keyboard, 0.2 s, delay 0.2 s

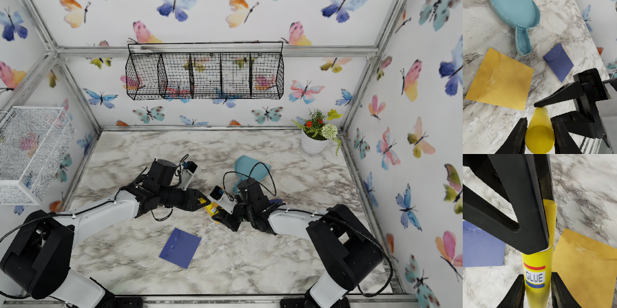R -48 799 400, -75 61 26, 38 7 92, 24. L -88 747 420, 75 62 23, 64 -58 -51, 25. Camera 876, 0 77 64, 100 0 0

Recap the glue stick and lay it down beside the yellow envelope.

R> d2 f3 s1 k1 x24 L> d1 f2 s1 x25
